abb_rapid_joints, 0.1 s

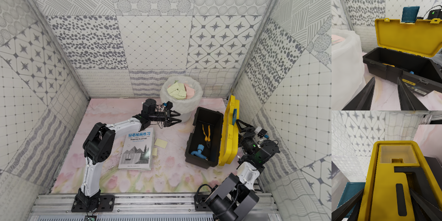R joints -49 64 28 32 -66 82, 299 -419 251, 96 27 -4, -2 -7 -100, 86. L joints -33 124 90 19 49 12, 394 -136 203, 4 -99 -16, -100 -5 3, 47. Camera -113 -58 887, 63 0 -77, -1 -100 0
T_ROB_R: MoveAbsJ [-49.0,63.6,27.6,32.0,-66.0,81.8], vmax, fine, tool0;
T_ROB_R: g_MoveTo 86.1;
T_ROB_L: MoveAbsJ [-33.3,123.8,89.5,19.2,49.3,12.4], vmax, fine, tool0;
T_ROB_L: g_MoveTo 46.9;

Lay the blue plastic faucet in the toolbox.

T_ROB_R: MoveAbsJ [-44.6,58.7,31.5,14.1,-58.9,67.0], vmax, fine, tool0;
T_ROB_R: g_MoveTo 45.3;
T_ROB_L: g_MoveTo 47.1;
